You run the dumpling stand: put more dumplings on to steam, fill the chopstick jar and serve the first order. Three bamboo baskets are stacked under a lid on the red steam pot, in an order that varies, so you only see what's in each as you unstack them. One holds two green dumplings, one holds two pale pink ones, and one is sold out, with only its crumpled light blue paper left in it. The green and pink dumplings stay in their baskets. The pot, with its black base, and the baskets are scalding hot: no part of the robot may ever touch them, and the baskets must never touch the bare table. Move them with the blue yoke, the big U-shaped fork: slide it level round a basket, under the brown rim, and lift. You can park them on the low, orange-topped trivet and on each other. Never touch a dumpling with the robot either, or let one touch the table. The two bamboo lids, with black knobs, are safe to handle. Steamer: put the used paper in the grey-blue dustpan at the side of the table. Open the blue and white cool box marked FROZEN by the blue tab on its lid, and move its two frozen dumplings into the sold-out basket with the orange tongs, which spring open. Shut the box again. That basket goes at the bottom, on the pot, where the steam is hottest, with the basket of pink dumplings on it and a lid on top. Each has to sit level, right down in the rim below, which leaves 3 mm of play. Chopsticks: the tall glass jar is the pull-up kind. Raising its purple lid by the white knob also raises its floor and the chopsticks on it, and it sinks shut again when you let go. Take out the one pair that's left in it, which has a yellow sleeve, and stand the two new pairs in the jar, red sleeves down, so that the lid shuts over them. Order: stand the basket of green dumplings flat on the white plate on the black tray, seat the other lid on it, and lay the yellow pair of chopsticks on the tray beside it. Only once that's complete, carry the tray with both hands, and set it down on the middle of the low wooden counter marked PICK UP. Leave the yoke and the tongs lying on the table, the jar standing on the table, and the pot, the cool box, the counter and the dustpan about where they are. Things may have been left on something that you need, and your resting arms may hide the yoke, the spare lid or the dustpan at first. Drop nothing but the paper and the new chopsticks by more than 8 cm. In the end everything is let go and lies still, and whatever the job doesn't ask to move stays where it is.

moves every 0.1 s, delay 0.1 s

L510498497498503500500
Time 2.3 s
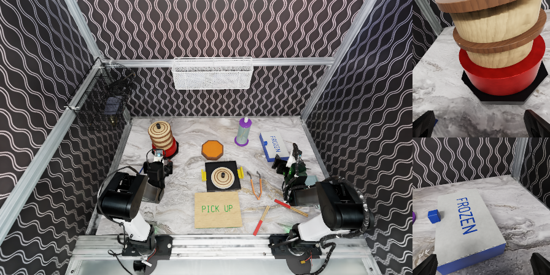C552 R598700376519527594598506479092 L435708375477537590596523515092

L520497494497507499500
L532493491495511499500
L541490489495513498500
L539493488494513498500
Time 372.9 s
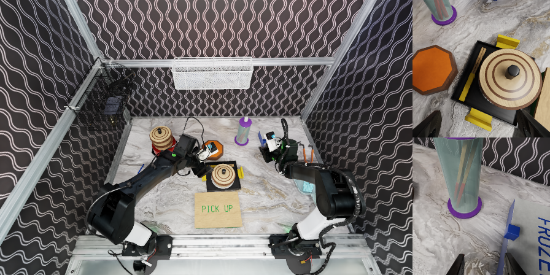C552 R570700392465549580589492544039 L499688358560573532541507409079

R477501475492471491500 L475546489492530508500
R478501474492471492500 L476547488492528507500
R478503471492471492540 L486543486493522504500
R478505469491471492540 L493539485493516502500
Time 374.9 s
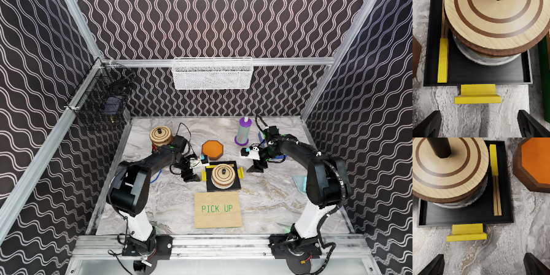C552 R546703366440580505497492600078 L489708356559581504506500400079

R500519482490496498500 L500498501
R500517482491497498500 L500498501
R500514483491497498500 L500498501
R500513483491498498500 L500498501
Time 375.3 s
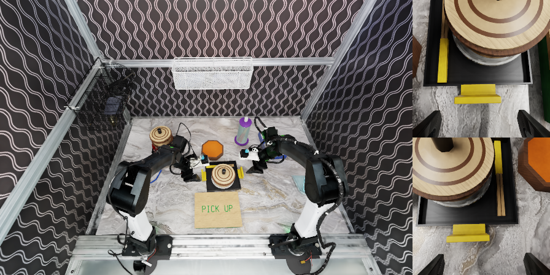C552 R546705366441581503495493600078 L489708356559581504506500400079

R501513483491498498500 L500498501
R501512483491499498500 L500498501
R501511483491499499500 L500498501
R501511483491499499500 L500498501
R501510484492499499500 L500499501
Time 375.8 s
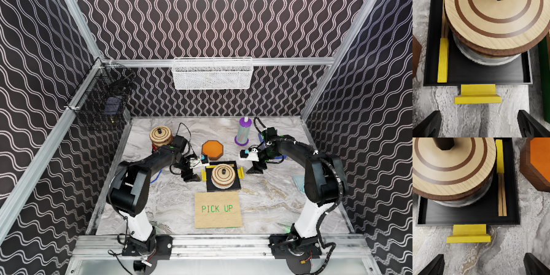C552 R546706365441581502494494600078 L489708356559581504506500400079

R501507487493499499500
R500503491496499499500
R500501496
hold
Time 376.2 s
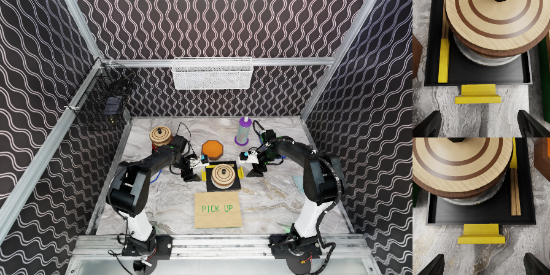C552 R546709362442582496493500600078 L489708357559581504506500400079

hold
hold
hold
R498505501 L502506502
R495511500 L505512502
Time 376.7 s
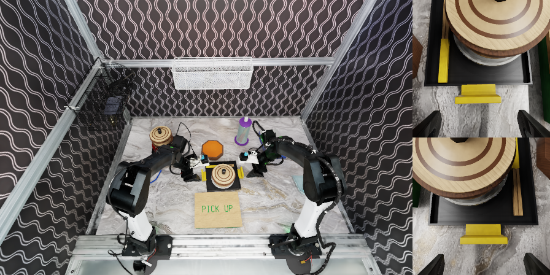C552 R546709361442582496493500600078 L489708357559581504506501400079

R492516500 L507517502
R492516501 L507520500
R493513504 L507522500
R495509506 L504521500
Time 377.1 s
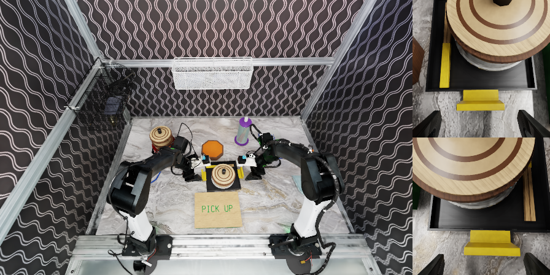C552 R544713359443582493491502600078 L491709357560580506506503400079

R495508507 L504521500
R495508506 L504520500
R495509505 L504521499
R495509504 L504521499497500502500
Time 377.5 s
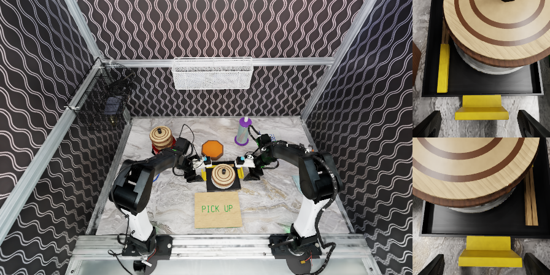C552 R543715360442582494491501600078 L492712358560579506506503400079

R497506504 L502519499
R498504504 L501516499
R499502504 L500513499
R499501504 L499513498
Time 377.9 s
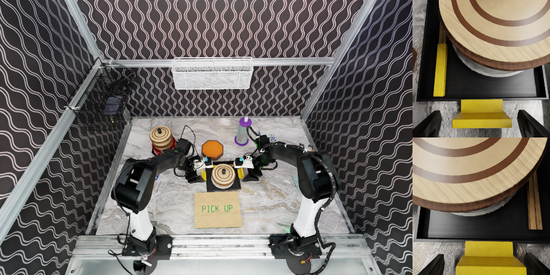C552 R542717360442582494491501600078 L493714358560580506506503400079

R499501503 L499513498
R499501503 L499513498
R500501503500501500460 L499511497498500501460
R500501502500501500460 L499507498499500501460
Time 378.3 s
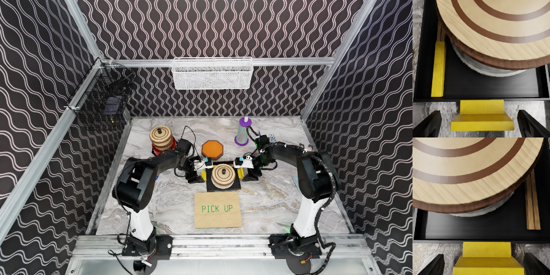C552 R542717361442582495492500600070 L493715358560580505506501400070

R500501501500501500474 L500503499500500500475
R500501500500501500480 L500502499500500500481
R500500500500501500480 L500502499500500500480
R500501500500501500479 L500502500500500500480
